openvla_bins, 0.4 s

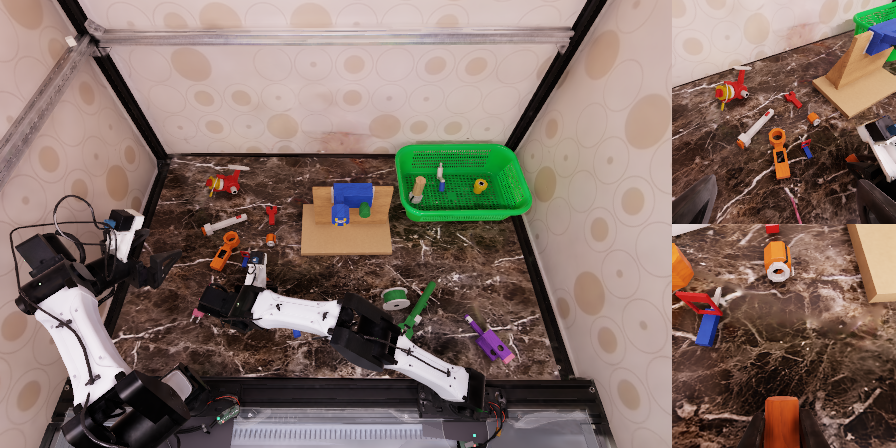R -190 161 933, 2 -22 98, 100 6 -1, 19. L -372 43 742, 46 -40 79, 85 44 -28, 90. Camera 912, 0 -53 -85

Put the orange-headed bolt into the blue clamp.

133 92 103 142 113 133 0 129 129 127 127 128 128 252
